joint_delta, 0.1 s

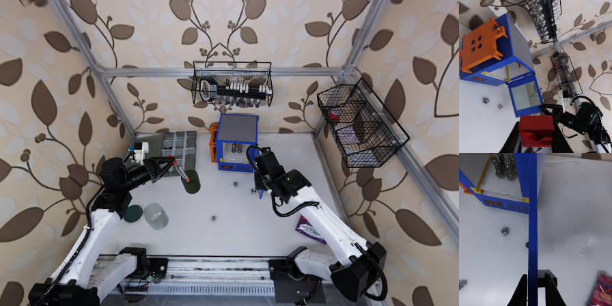R joints 32 70 69 -54 18 21, 288 -184 227, 63 4 -78, 9 -100 2, 17. L joints -3 54 46 -1 48 -60, 295 167 321, 62 -77 -11, -24 -32 92, 28. Camera -127 -61 895, 63 2 -78, 1 -100 -2

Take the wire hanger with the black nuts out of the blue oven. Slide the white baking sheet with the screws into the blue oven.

R408466475522386361499 L500500500500500500472
